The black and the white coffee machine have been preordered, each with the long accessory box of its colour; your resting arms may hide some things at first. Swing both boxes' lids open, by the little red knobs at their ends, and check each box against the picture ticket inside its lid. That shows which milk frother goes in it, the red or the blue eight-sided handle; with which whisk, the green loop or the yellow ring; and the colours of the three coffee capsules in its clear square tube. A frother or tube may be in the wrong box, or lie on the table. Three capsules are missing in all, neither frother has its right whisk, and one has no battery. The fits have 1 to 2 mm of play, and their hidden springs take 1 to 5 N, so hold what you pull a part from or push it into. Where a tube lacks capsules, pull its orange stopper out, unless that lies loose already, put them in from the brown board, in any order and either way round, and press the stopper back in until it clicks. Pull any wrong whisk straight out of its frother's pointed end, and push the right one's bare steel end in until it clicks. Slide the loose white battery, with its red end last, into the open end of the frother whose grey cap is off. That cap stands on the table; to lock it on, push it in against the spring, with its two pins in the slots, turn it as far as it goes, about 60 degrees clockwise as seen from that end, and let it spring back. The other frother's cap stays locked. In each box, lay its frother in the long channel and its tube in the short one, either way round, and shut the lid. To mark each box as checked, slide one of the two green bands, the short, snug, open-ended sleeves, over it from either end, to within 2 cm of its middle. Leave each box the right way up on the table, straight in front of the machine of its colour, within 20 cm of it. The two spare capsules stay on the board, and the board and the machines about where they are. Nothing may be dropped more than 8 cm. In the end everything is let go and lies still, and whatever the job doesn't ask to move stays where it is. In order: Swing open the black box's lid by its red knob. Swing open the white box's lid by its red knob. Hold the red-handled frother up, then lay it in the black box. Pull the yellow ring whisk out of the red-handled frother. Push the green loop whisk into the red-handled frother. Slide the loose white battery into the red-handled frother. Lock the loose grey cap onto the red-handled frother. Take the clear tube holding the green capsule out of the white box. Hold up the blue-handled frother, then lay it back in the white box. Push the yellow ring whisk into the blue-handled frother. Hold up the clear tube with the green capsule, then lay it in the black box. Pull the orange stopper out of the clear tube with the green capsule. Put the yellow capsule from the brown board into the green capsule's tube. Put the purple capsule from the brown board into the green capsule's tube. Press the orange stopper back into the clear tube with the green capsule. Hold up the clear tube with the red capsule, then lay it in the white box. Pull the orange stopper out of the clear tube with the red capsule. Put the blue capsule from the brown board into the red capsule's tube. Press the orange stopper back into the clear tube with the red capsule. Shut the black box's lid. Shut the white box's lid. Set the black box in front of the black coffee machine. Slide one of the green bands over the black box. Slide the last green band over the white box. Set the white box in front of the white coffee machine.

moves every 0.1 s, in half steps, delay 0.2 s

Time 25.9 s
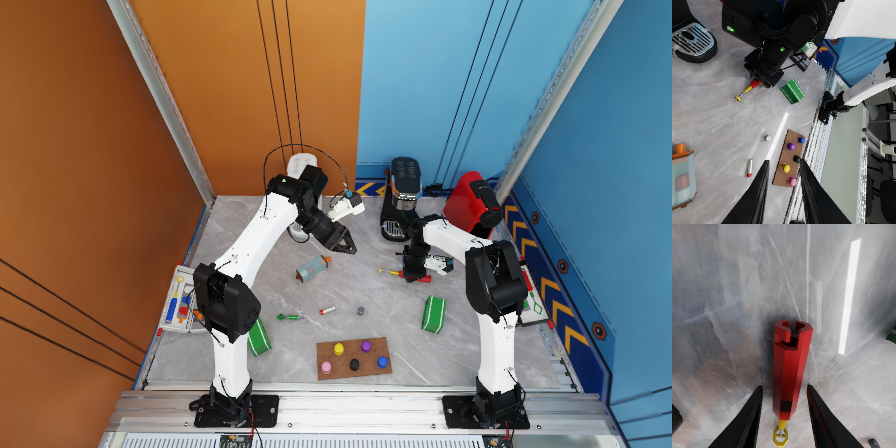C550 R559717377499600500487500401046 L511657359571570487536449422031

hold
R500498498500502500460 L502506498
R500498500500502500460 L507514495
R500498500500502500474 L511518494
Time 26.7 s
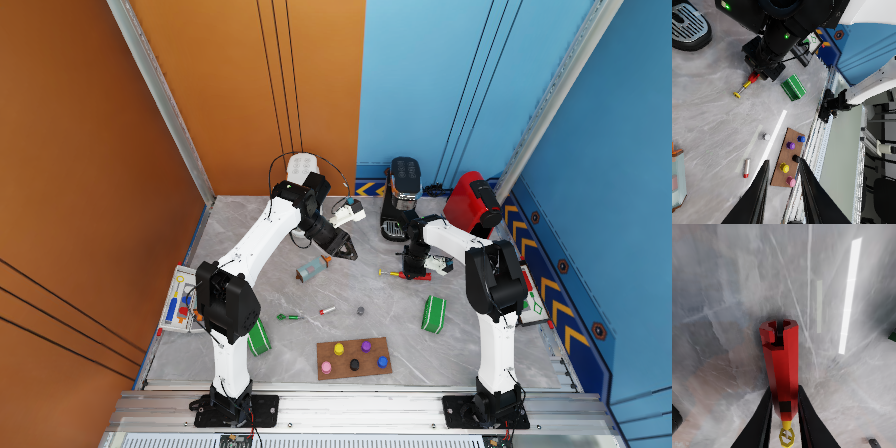C550 R559717377498600500487500401025 L512663357570570484537446424031

R487390494517494503490 L514504500510500498500
R484386488521494503490 L512502500510500498500
R475386482531488505490 L510502500510498498500
R470396476539484504490 L510500500510498498500
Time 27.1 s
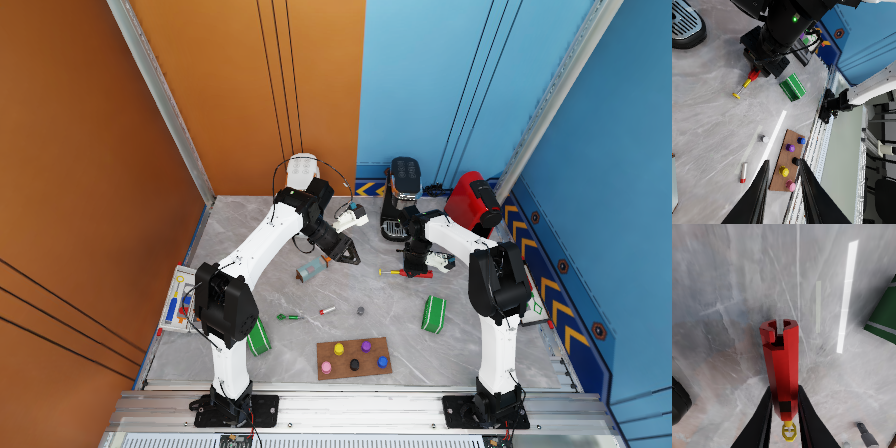C550 R557707375497600503489502401025 L514666356570570484537446424031

R469420473545480505490 L510502500508500499500
R467434483554478506490 L512500502510500498500
R465444496558478507490 L512504500508500499500
R462446506562480506490 L512506498508500499500
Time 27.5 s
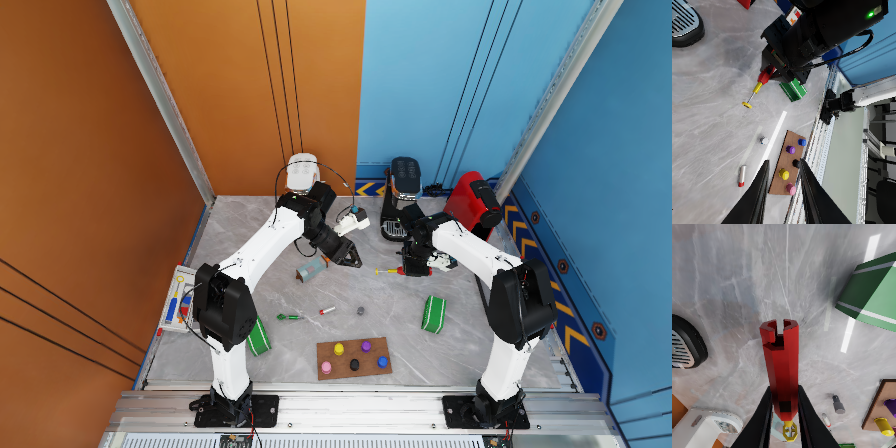C550 R552697367493598517498517401025 L515668355570570485537447424031

R459442513564480508490 L512504498508500499500
R456438515566480510490 L512502500510500498500
R458434517567480512490 L512500500510500498500
R456430515567480514490 L510500500510500498500
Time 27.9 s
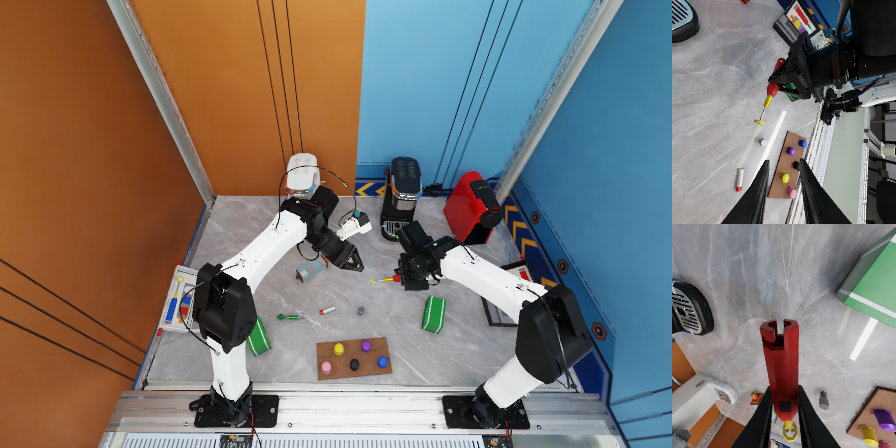C550 R547695361488593535509537407025 L516671354570570484537446424031

R456428515569480513490 L510500500510498498500
R454424514569480513490 L510502500510498498500
R465430522556488511490 L509496503508498499500
R467426523553490512490 L509496505508500499500
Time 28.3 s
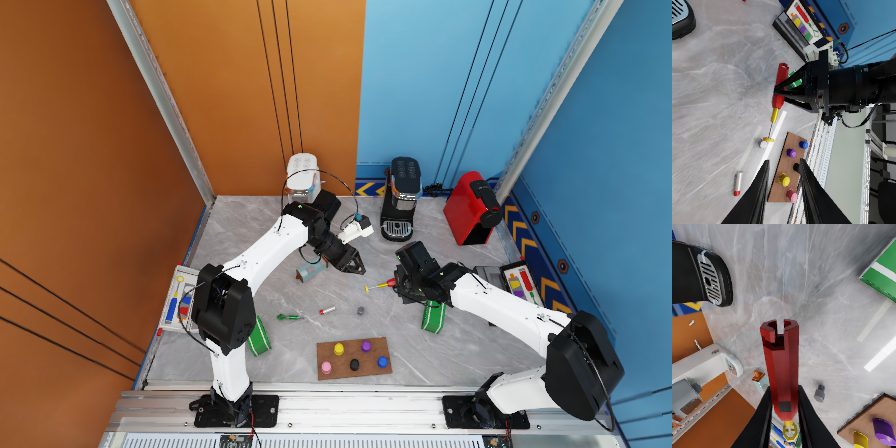C550 R542692356479582553518557420025 L517673353570570485537446424031

R470428525551492512490 L509494505510500498500
R470432515551490512490 L509498503508500499500
R476436516542494511490 L509498503508500499500
R479434520538496512490 L507494503508500499500
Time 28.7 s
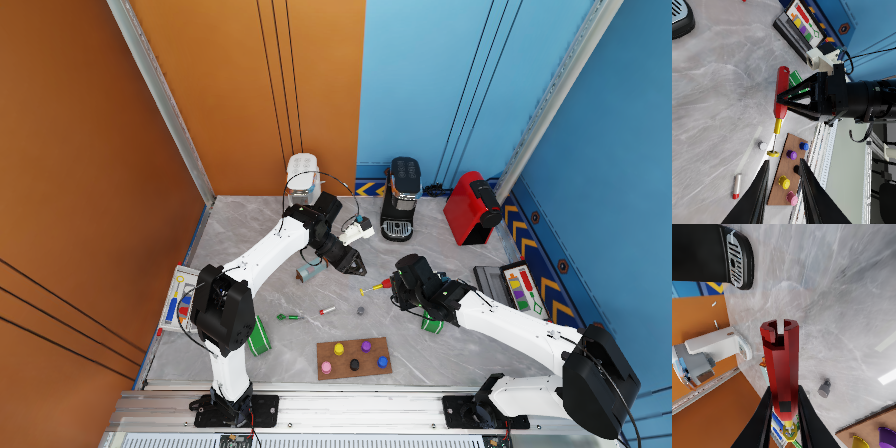C550 R538690354472571564523570433025 L518674352570570485537446424031

R481432521538496512490 L507494503508500499500
R480436515536494512490 L505494503508500501500
R480438511536494512490 L506496501508500501500
R478436512536494512490 L506496501508500499500
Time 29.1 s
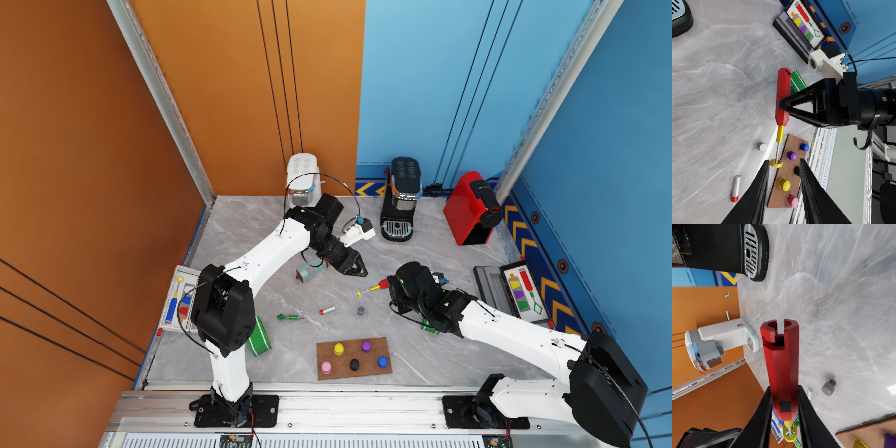C550 R536688354469565569524576439025 L518675352570569485537446424031

R480436511534496513490 L504496501508500499500
R484438515530498511490 L505492503508500499500
R489440518526502512490 L505488505508500499500
R493444519524502510490 L505486505508500499500
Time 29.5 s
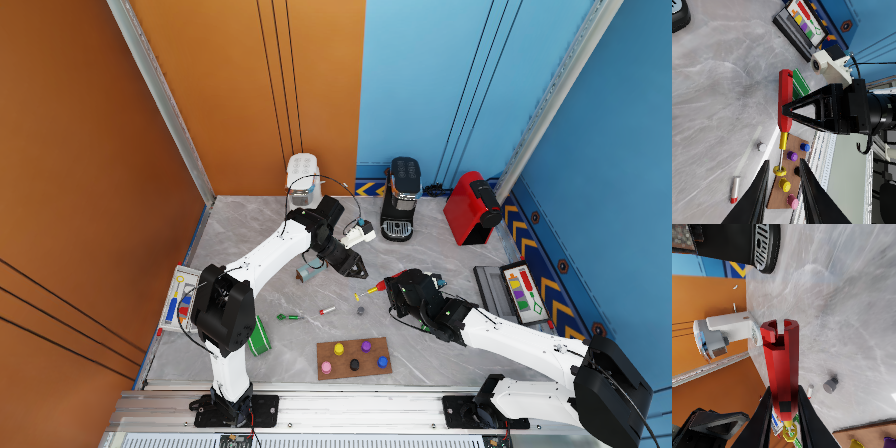C550 R534687353465560572526580446025 L519676352570570485537446424031

R495448517520502511490 L505486503508500499500
R494450515520502509490 L503486504508500499500
R494450515518502511490 L503488504506500499500
R496454513516502510490 L501494504
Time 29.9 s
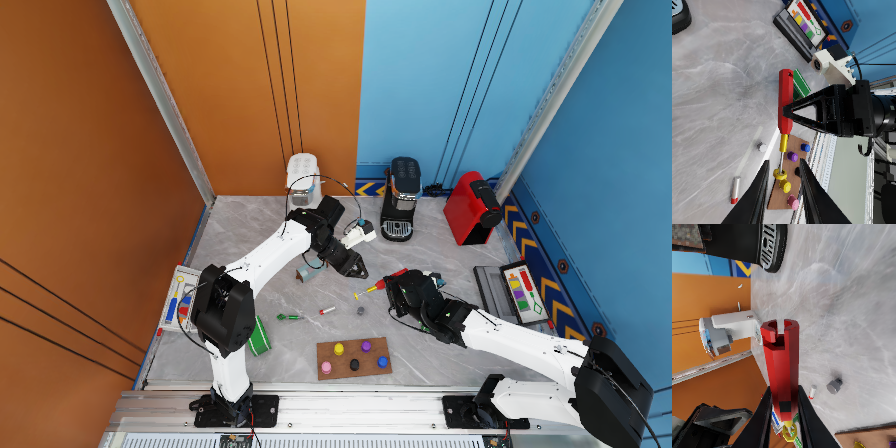C550 R533685354464557574525582449025 L519675352570570486537448423031

R496468511511502506490 L501498504
R497484507507502503490 L503498504
R497492505
R496496503
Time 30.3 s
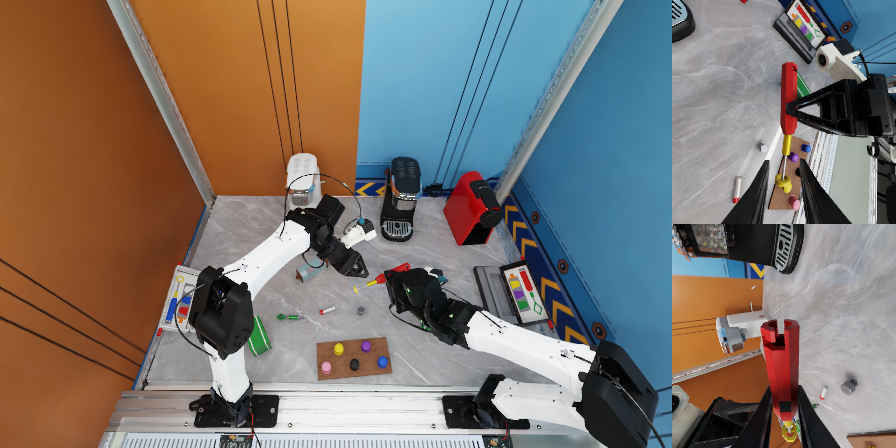C550 R533680355463551578522586454025 L519674352570570487537449422031

hold
hold
L500504500
L500504500
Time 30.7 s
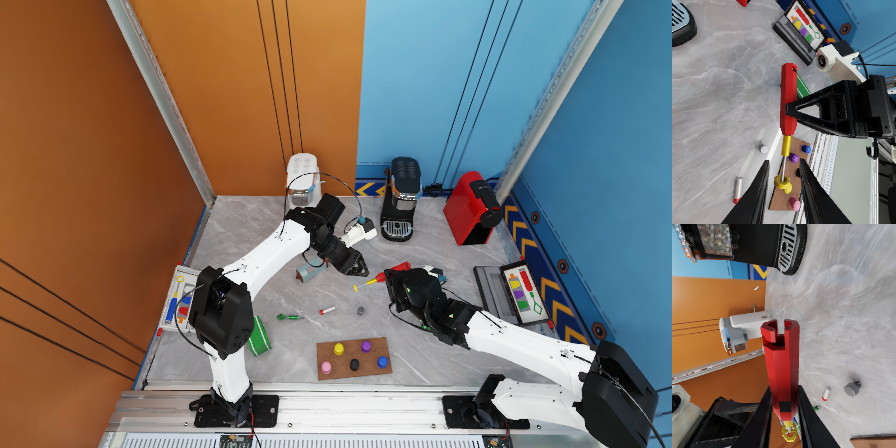C550 R533680355463551578521586454025 L519673353571570488536449422031

L500504500
L500504500
L500506500
L500506498
L500506498
L500506498
L500506498
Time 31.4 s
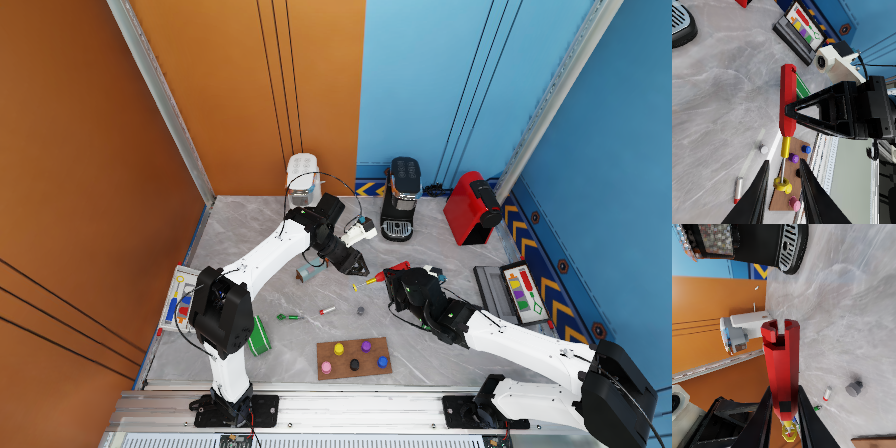C550 R533680355463550578521586454025 L520674352571570488536449422031

L500506498
L500506498
L500506498
L507514495498500498500
L515522492497500494500
L515522492497500494500
L517518491499500492500
L517510495501502492500
L517510493500502490500
L515502495501502492500
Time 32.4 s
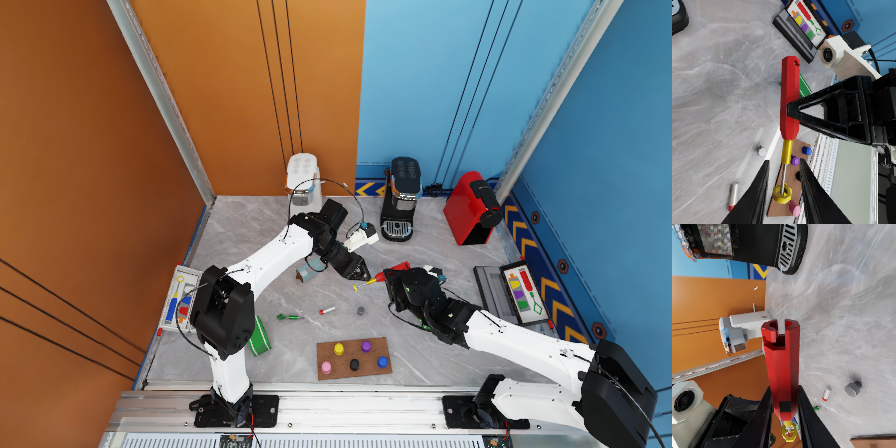C550 R533680355464551578522586454025 L521678351570570487537448423031

L513504494501500492500
L513502494501500492500
L513506492499502494500
L513504492501502494500
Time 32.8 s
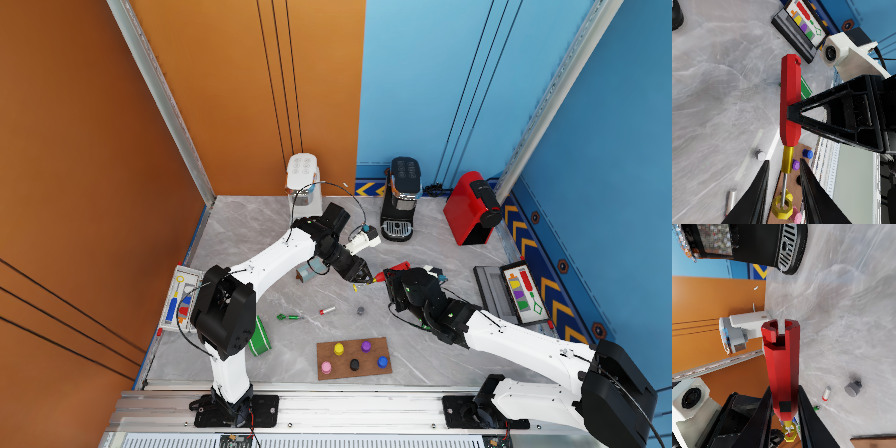C550 R533680355464551578522586454025 L523681350571569487536448423031

L511500494501502494500
L507500495
L506496497
L504496497
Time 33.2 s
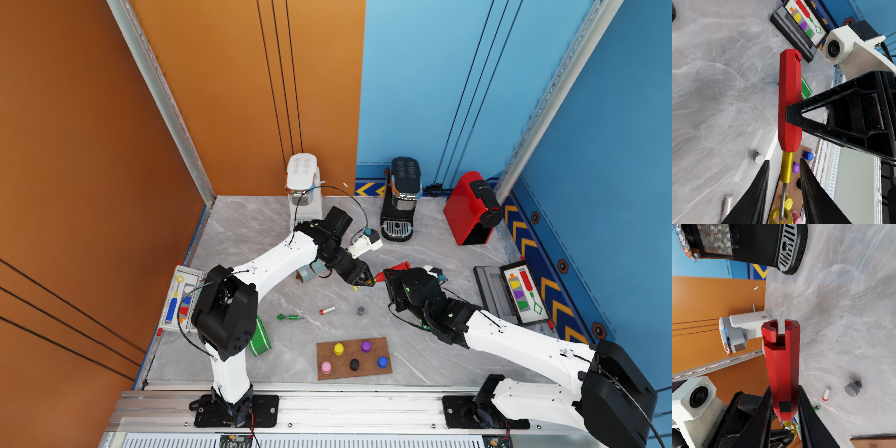C550 R533680355464551578522586454025 L524682349572569486535447423031

L504496497
L503496495
L502494498
L502494498
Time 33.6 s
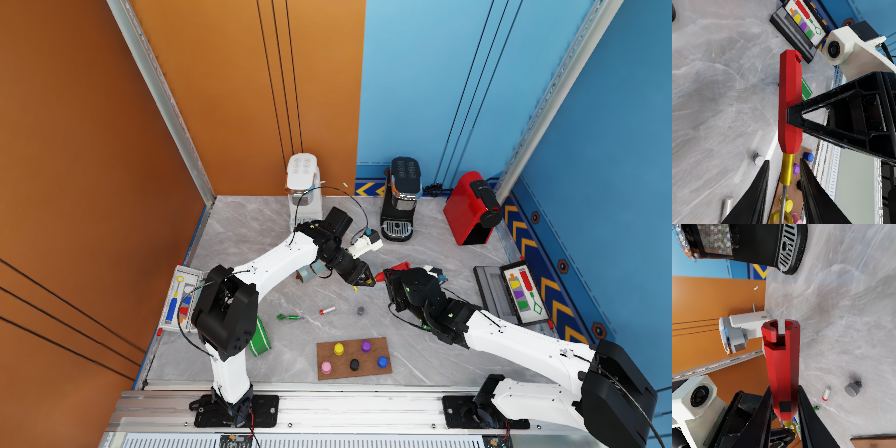C550 R533680355464551578522586454025 L524682349572568486535447423031

L500494498
L500496500
L500496500
hold
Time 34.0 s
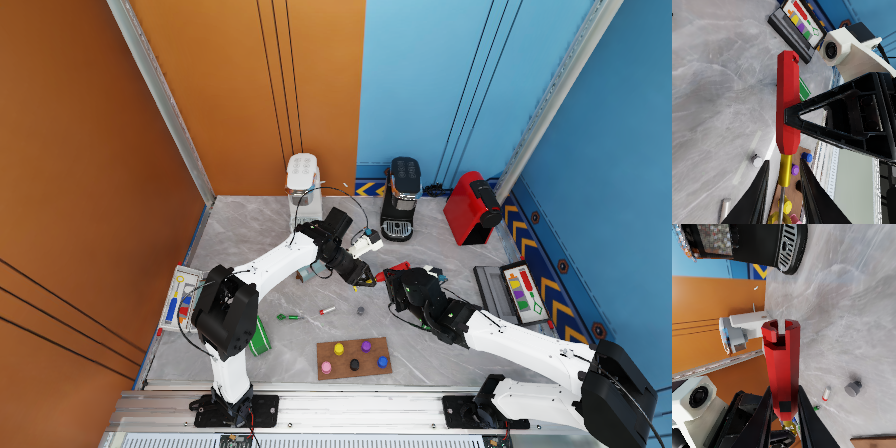C550 R533680355463551578521586454025 L525682349573567486534446423031

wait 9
L498498500502500500469
L500498500502500500469
L498498500502500500487
L496502503502498502489
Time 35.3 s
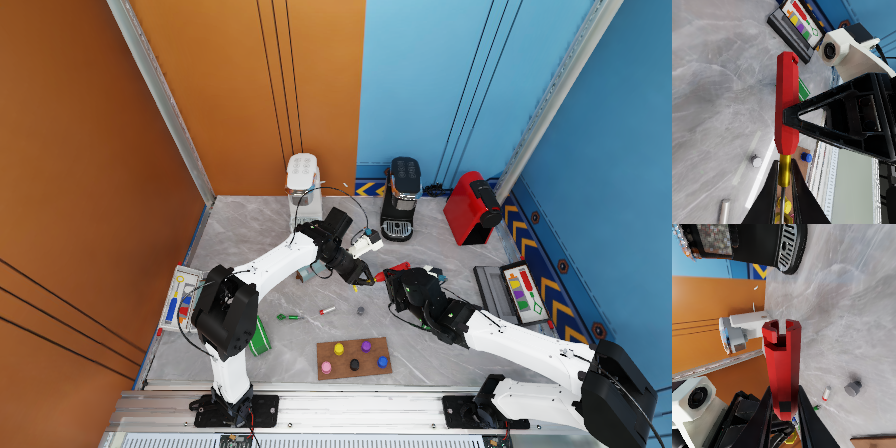C550 R533680355463551578521586454025 L525681349573567485533446423011

L498502502502498500489
L498502502502498500489
hold
hold
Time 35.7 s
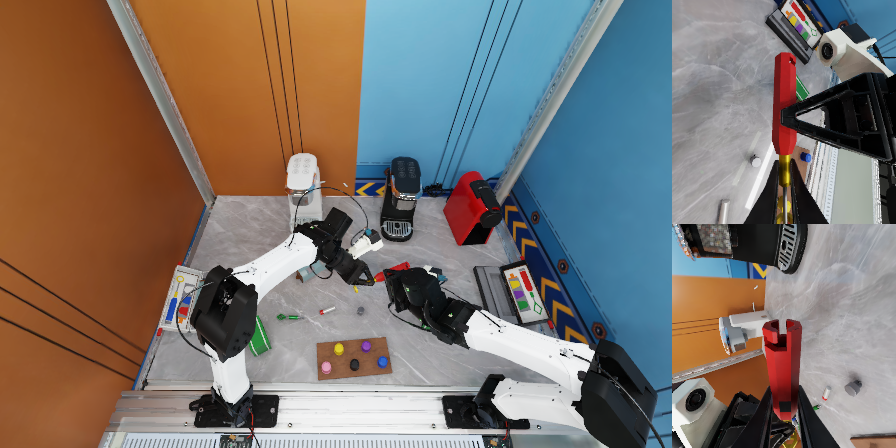C550 R533680355463551578521586454025 L525681349573566486533446423011

L494500501
L490502500
L487502496
L485502494
R504500501 L480502491
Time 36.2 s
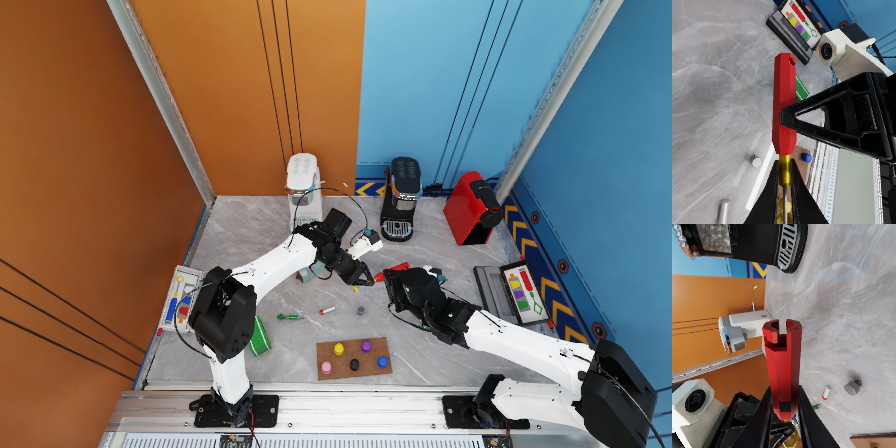C550 R532680355462551577522586454025 L524681348574566487534447422011

R506500501 L476502490
R504500501 L468502487
R509502503 L463504484
R509502503 L467504485
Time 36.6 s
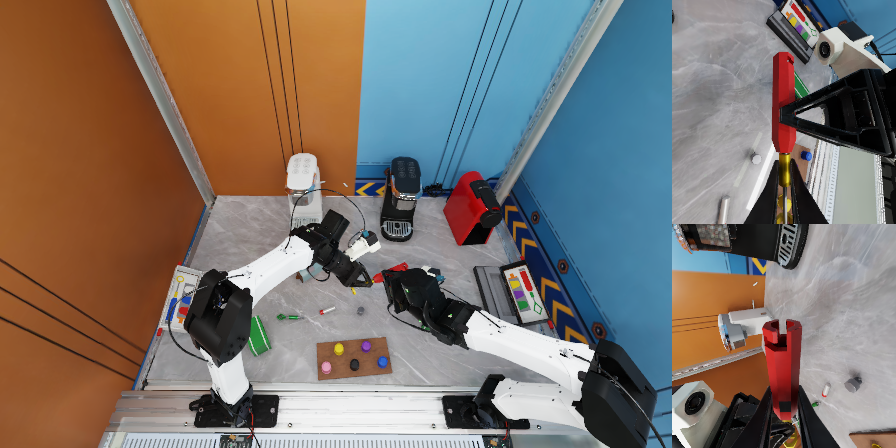C550 R531680355461551577522586454025 L522681347574566487534448422011

R506502501 L473502486
R504504499 L477504485
L477508483494504501490
L479506483494504501490
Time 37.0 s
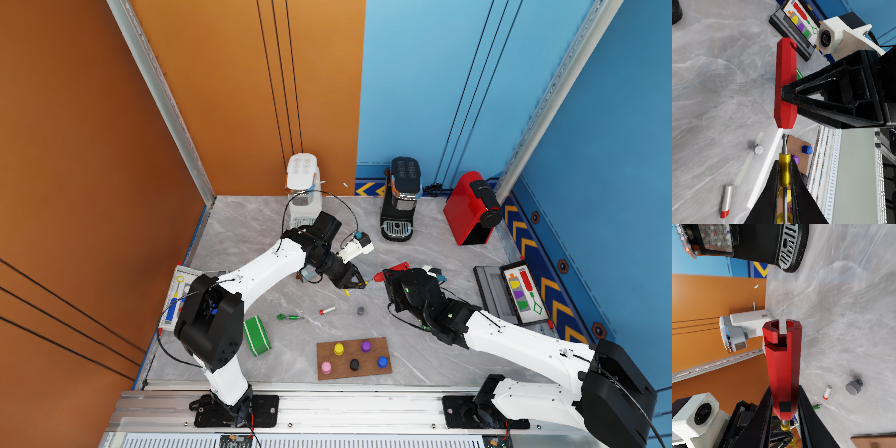C550 R532680355463550578521586455025 L518681346573567489535448422011

L479504483494504501490
L481504483494504501490
L486502486494504499490
L492502487494504499490
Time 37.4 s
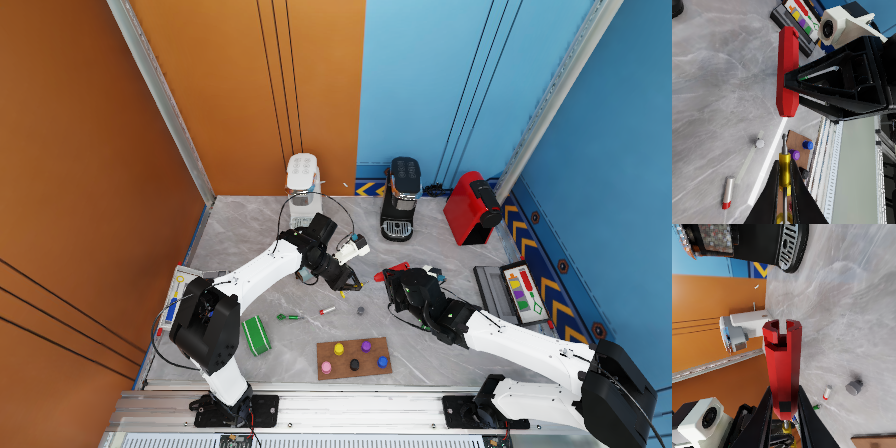C550 R532680355463550578521586455025 L515681345573568488535449422011

L494504489494504499490
L496504488494504499490
L496504488494504499490
L496502490
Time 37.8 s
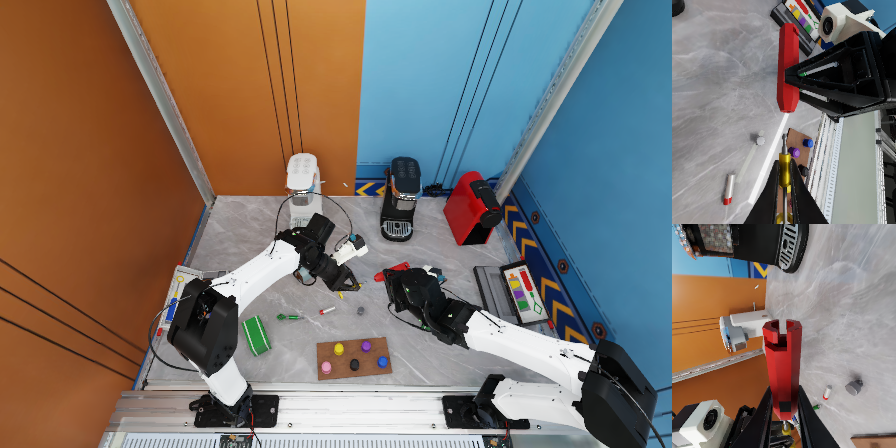C550 R532680355463550578521586454025 L514682345573568488535449422011

L499502494
hold
hold
hold
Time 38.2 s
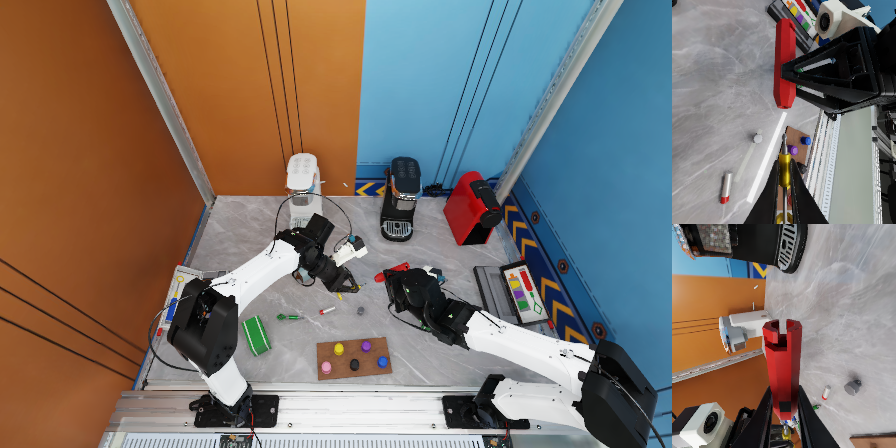C550 R532680355463551578522586454025 L514681343573567486534447422011

hold
hold
hold
hold
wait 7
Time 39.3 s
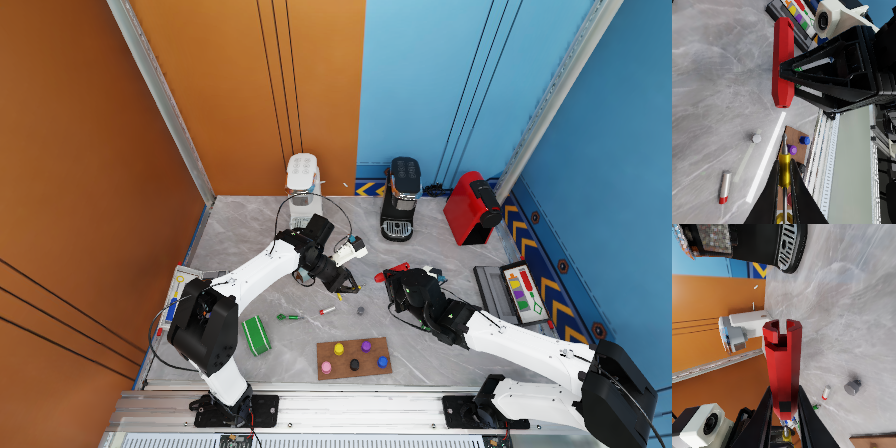C550 R532680355463551578522586454025 L514682343573567485534446423011

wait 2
L497512519509488509490
L492526536517478518490
L488540551523468527490
L483544557527464532490
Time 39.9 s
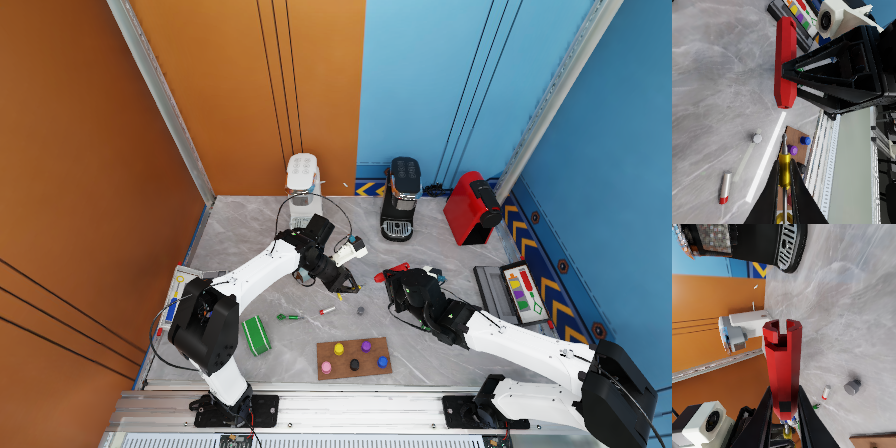C550 R532680355463551578522586454025 L514683345572569489537448423011

L486542561530462534490
L484540565532460535490
L481542570534458535490
L479546570534458535490
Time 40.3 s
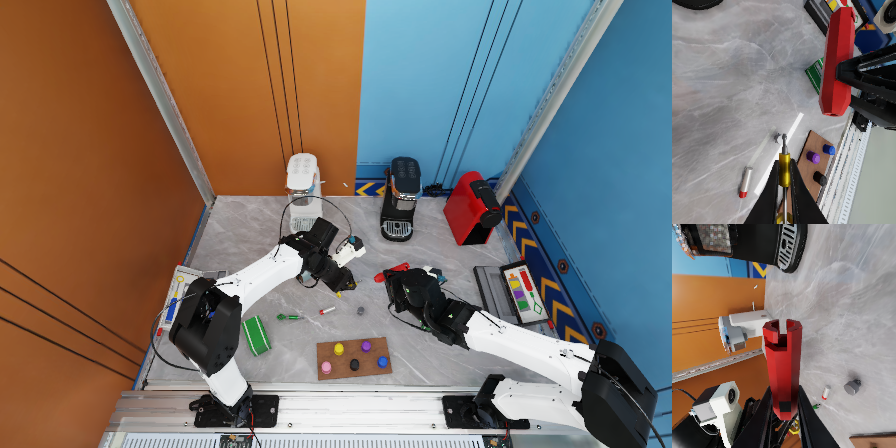C550 R532680355463551578522586454024 L512691353559580509558466426011

L477562571532458535490
L477574573530458534490
L480564562525466526490
L482562553522472521490
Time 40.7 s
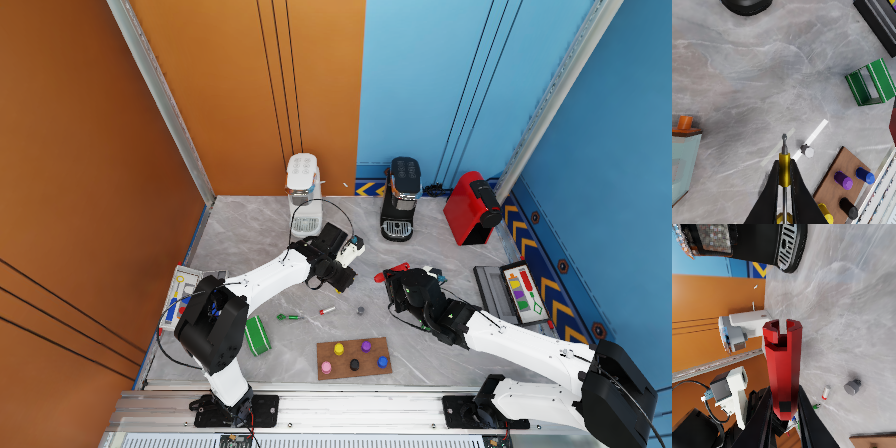C550 R532680355463551578522586454024 L510699360544586525571483432011

L485554547520478513490
L490554540520482511490
L493550532516486510490
L496532527515490506490
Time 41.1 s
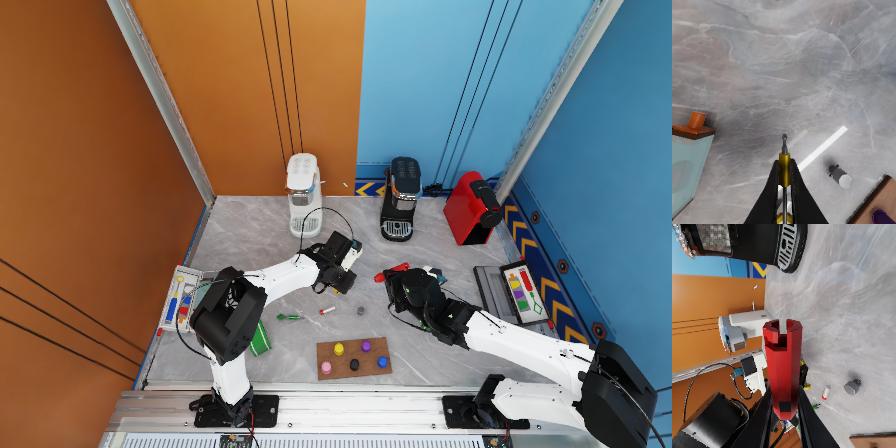C550 R532680355463551578522586454024 L508711366533588533579493439011

L499522520513492504490
L499518516512494502490
L498522512509494503490
L497526509507494503490
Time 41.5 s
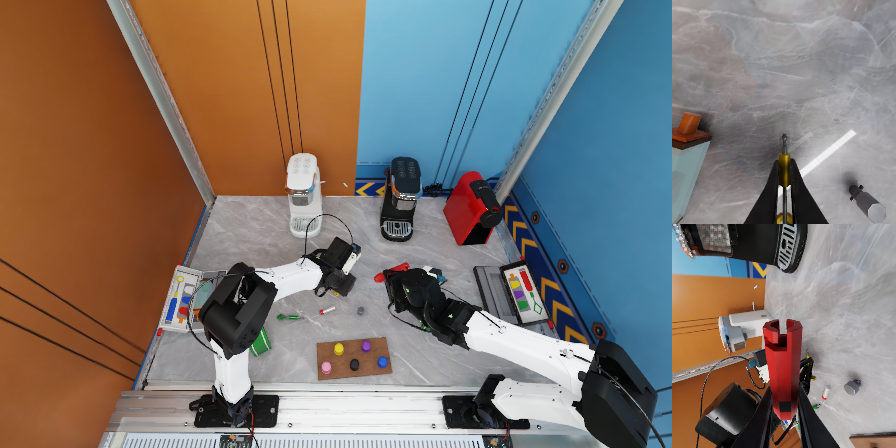C550 R532680355463551578522586454024 L508714368532587536580496440011

L497522509507494503490
L497520507507494503490
L495520507509494503490
L495518507507496503490
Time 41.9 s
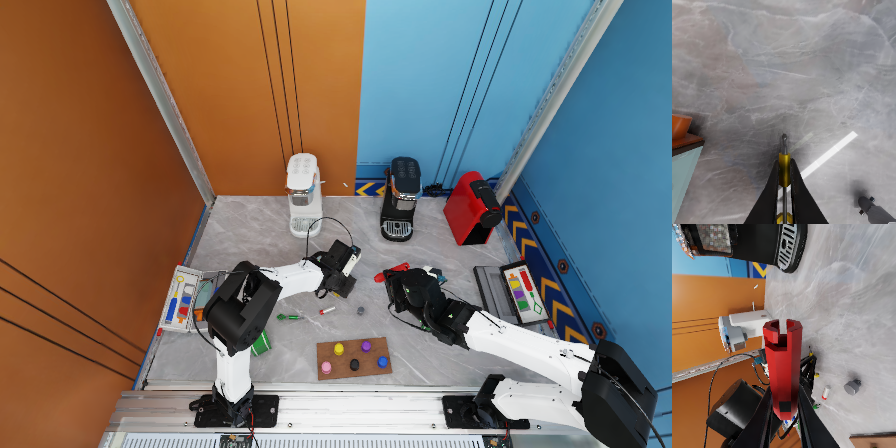C550 R532680355463551578522586454024 L508718368532587537580496440011

L495514507507496503490
L497508507507496503490
L495508505507496503490
L494508503505496505490
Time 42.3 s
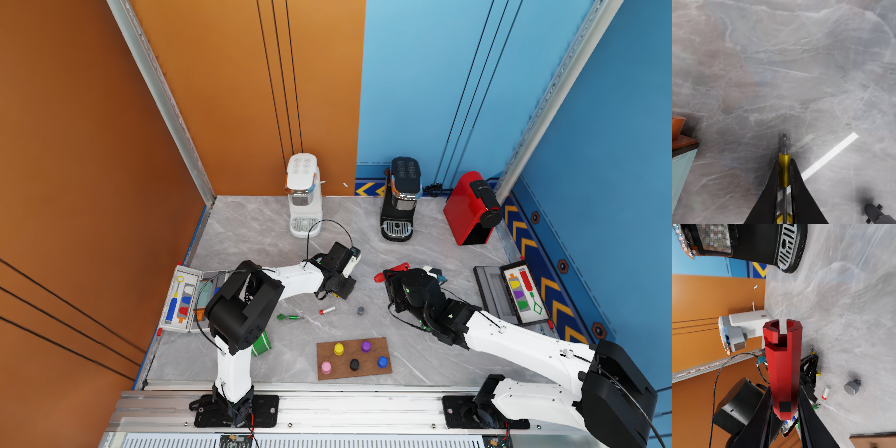C550 R532680355463551578522586454024 L508719368533587538580496440011

L494508503505496505490
L494508501503496506490
L494508499
L494508499
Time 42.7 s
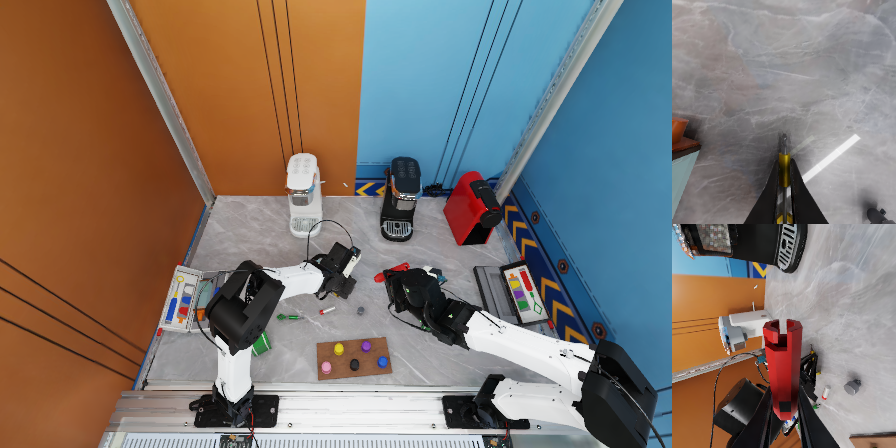C550 R532680355463551578522586454024 L508719369532586540580498440011

L493508497
L493508497
L495508495
L495506495
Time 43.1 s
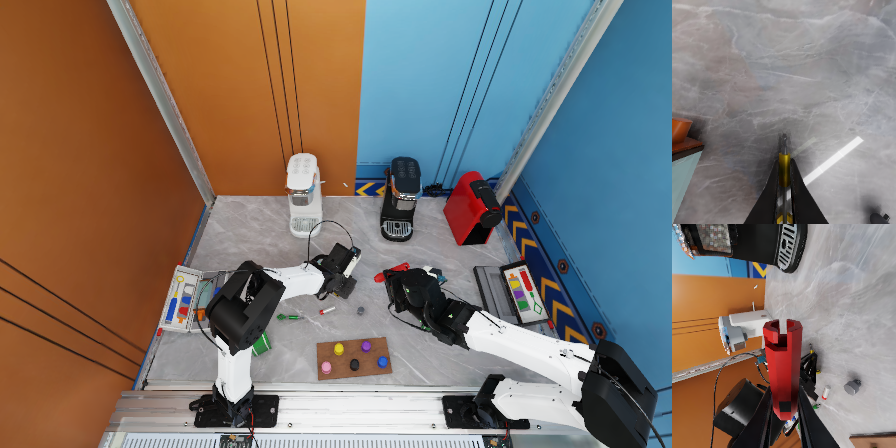C550 R532680355463551578522586454024 L508719370531586541581499441011

L495508495498500502522
L495506495498500502522
L495506495498500502518
L493506497
L491506497
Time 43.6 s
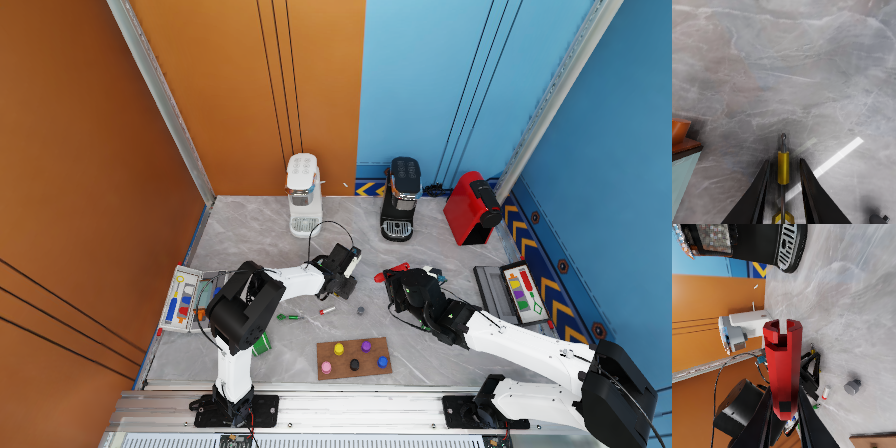C550 R532680355463551578522586454024 L509719369531585541581499441032

L493506495
L493506495
L495506495
L493474495
L493444493
L479402485496512503500
L472362476498522502500
L461356474504536497500
